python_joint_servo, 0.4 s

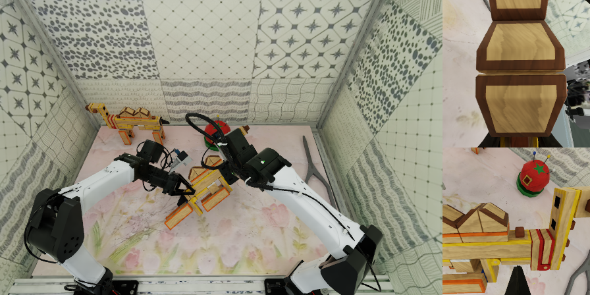R joints 42 82 89 -58 17 -2, 314 -101 270, 63 17 -76, 52 -82 24, 0. L joints -22 97 71 -43 66 14, 270 33 177, -22 -90 -38, -64 -16 75, 31. Camera -107 -68 869, 63 0 -77, -1 -100 0
right.servo_j([0.725, 1.430, 1.547, -1.008, 0.296, -0.039])
right.gripper.move(0.000)
left.servo_j([-0.386, 1.699, 1.238, -0.744, 1.145, 0.251])
left.gripper.move(0.031)

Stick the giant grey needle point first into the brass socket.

right.servo_j([0.618, 1.552, 1.703, -1.010, 0.227, -0.152])
left.servo_j([-0.384, 1.698, 1.228, -0.745, 1.149, 0.247])
left.gripper.move(0.000)
